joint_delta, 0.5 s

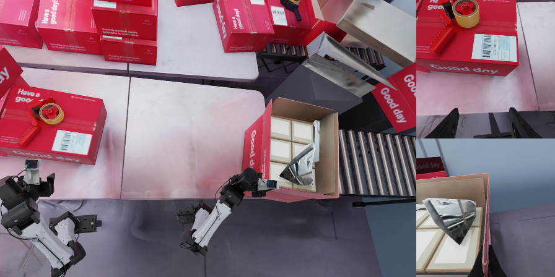R joints -40 52 69 -32 58 16, 84 -569 421, -15 -98 -13, -98 16 -7, 5. L joints 33 54 85 -85 25 30, 189 351 330, 67 -5 -74, -8 -100 -1, 62. Camera -9 -23 1415, 29 -25 -92, -8 -97 24

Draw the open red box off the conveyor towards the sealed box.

R534446496475613489495 L500500500500500500499
